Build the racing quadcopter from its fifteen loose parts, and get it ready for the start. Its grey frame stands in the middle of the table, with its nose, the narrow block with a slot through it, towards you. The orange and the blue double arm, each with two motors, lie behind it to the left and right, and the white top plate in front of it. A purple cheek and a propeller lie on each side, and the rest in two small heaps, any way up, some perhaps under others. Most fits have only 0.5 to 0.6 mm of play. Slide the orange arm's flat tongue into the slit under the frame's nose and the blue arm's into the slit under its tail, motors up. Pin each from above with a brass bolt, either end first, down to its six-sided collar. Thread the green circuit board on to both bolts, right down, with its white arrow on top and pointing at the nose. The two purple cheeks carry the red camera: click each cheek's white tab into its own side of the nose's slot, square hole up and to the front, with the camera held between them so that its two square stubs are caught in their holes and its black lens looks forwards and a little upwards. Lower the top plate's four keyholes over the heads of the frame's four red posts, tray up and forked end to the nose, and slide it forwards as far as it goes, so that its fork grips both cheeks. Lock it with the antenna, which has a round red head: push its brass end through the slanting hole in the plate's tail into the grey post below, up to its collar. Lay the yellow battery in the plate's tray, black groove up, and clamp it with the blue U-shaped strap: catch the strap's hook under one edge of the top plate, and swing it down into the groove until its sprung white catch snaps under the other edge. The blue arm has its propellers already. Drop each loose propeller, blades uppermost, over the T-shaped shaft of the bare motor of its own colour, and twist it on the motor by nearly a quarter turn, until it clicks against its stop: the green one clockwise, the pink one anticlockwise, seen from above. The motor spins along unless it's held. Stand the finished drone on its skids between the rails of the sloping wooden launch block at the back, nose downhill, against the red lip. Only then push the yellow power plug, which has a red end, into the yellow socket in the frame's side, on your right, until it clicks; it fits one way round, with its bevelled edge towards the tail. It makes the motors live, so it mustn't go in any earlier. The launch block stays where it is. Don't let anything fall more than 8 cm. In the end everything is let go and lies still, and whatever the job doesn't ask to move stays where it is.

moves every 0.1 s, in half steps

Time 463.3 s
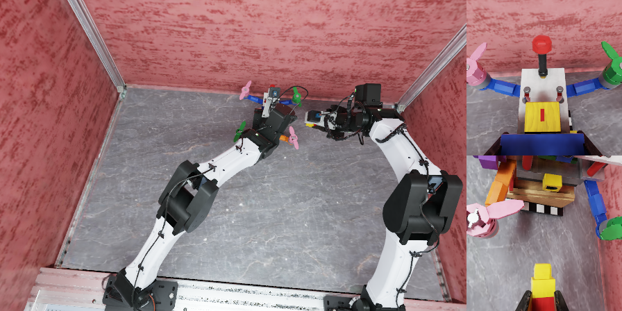C562 R570680375448572545513454588019 L534676387511544589599500487056

hold
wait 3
L501504503
L501510506505502496490
L501514506508502496490
L500516507508504496490
